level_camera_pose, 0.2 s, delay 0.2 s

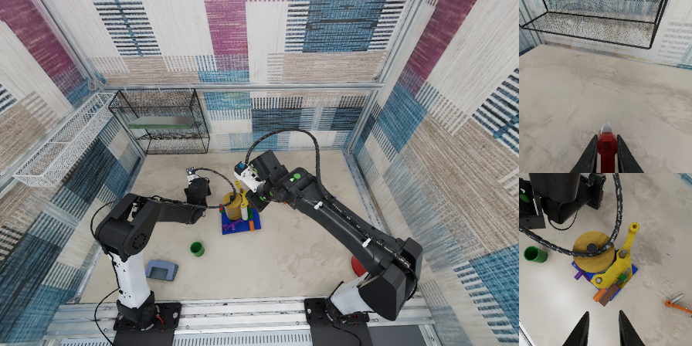R -32 558 344, -46 81 35, 64 3 77, 26. L -294 730 532, -32 37 87, 94 0 35, 17. Camera 794, -1 78 62, 100 1 0
R492640336454581535564503577026 L426682383468537587594500535017

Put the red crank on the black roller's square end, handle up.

R509618330435556552563501577026 L442660373489553584599504510000
